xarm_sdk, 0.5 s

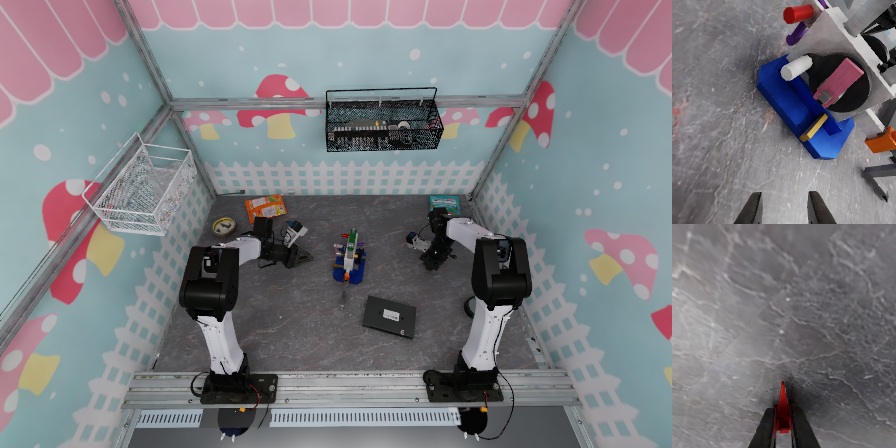R 374 -295 15, 1 0 -100, 71 -71 1, 11. L 384 136 66, 16 -84 -51, -74 -45 51, 28. Camera -125 46 876, 63 -1 -78, -1 -100 0
right.set_servo_cartesian([374.2, -295.0, 14.7, 179.6, -0.1, 45.1])
right.set_gripper_position(102)
left.set_servo_cartesian([383.9, 136.1, 66.4, 135.3, -44.0, -24.1])
left.set_gripper_position(254)

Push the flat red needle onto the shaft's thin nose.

right.set_servo_cartesian([380.9, -293.0, 45.4, 179.5, -2.4, 42.9])
right.set_gripper_position(0)
left.set_servo_cartesian([368.5, 114.0, 74.7, 143.0, -48.9, -36.9])
left.set_gripper_position(258)
